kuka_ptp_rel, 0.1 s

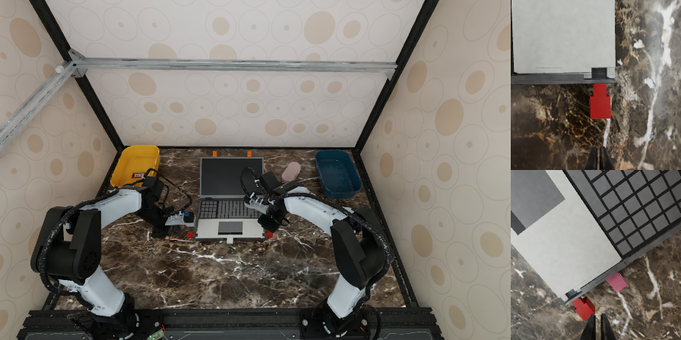R joints 31 98 67 -46 -1 -25, 298 -119 79, 17 14 -98, 83 -56 6, 5. L joints -7 98 57 -47 25 84, 280 201 48, -1 -42 -91, -100 1 1, 3. Camera -129 -50 875, 65 -2 -76, -1 -100 2

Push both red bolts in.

R: PTP_REL {A1 -4.24, A2 0.87, A3 -1.66, A4 1.60, A5 -3.00, A6 -12.42}
R: GRIP(1.5)
L: GRIP(2.8)
